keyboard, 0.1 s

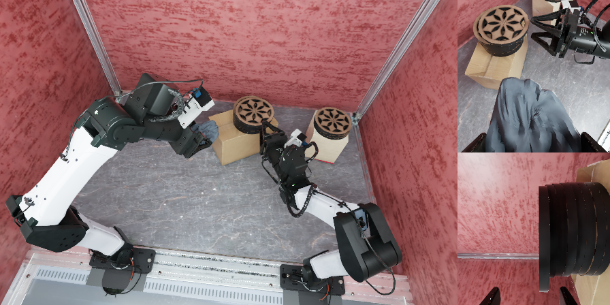R 136 659 544, -32 -2 95, -1 100 1, 50. L -60 523 412, 59 69 42, 58 0 -82, 74. Camera 904, 2 83 56, 100 -3 0

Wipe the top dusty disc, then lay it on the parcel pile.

R> r1 s2 x4 L> x41
